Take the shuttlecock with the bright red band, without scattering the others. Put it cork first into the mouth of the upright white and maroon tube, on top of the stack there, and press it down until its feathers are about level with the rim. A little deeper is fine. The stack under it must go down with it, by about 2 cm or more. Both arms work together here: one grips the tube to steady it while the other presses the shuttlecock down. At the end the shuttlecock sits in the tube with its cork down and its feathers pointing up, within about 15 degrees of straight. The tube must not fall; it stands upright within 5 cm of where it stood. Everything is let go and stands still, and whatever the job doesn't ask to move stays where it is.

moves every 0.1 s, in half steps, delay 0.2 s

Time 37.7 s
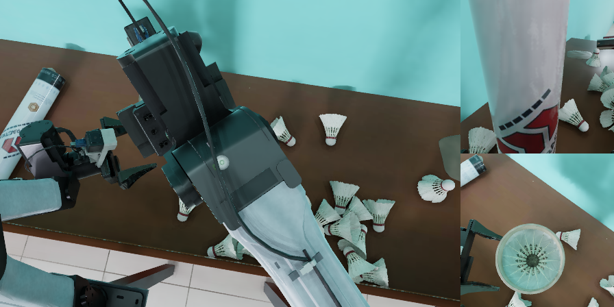C575 R479612303468577555587501550091 L460662302594509533533501406092

done
